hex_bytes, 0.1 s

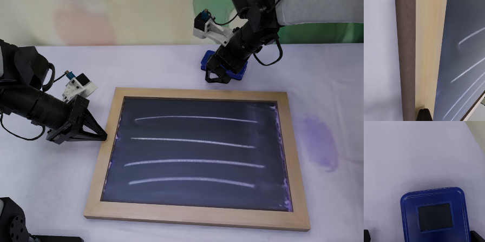R 76 514 519, -41 87 27, 53 -2 85, 94. L -187 506 315, 69 72 -5, 72 -69 -4, 0. Camera 534, -3 82 57, 100 3 0

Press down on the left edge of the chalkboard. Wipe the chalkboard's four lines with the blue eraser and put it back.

7E47F47F38338027A7000800800800800800800FFF
